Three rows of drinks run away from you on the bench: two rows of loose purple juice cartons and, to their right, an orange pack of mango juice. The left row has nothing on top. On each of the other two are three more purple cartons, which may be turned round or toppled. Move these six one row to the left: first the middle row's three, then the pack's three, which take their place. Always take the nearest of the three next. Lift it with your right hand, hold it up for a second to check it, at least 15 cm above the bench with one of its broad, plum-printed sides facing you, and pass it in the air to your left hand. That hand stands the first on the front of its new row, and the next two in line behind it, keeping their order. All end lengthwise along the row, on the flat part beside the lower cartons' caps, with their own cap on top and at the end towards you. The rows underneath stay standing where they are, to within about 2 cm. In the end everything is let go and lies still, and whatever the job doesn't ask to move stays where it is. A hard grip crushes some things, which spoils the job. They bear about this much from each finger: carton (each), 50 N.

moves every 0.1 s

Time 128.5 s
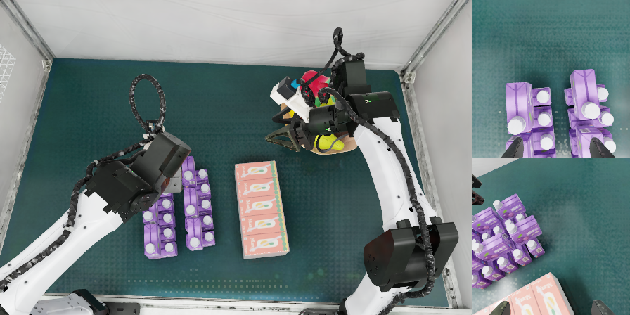C566 R520669342417555512529524593056 L460679324497585553600501504049

hold
hold
hold
hold
hold
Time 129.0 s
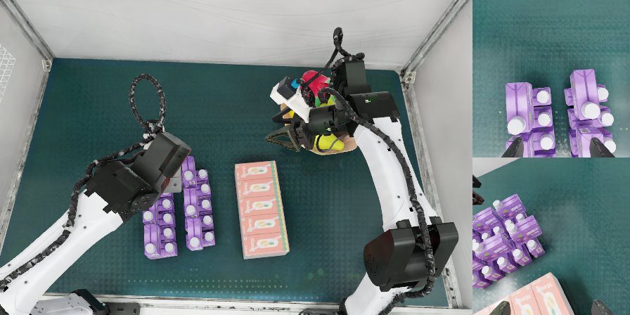C566 R520669342417555512529524593056 L460679324497585553600501504049

hold
hold
hold
hold
hold
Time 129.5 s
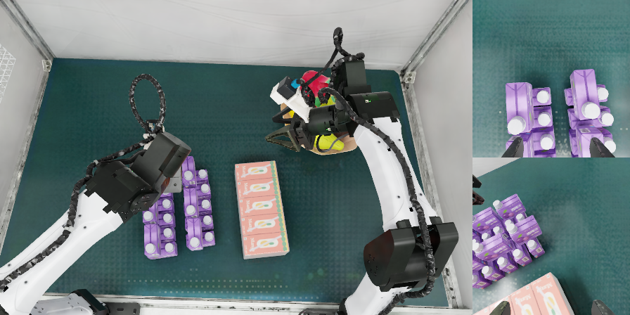C566 R520669342417555512529524593056 L460679324497585553600501504049

done
